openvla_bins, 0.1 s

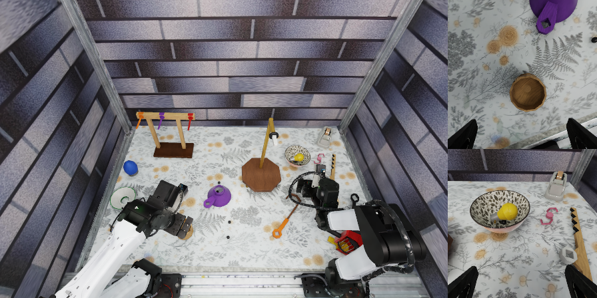R 369 123 949, 10 -46 88, 99 4 -9, 94. L -166 244 776, 12 33 94, 90 36 -24, 94. Camera 893, 0 -63 -78

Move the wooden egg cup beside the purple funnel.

128 128 128 128 128 128 255 128 132 133 126 128 129 255
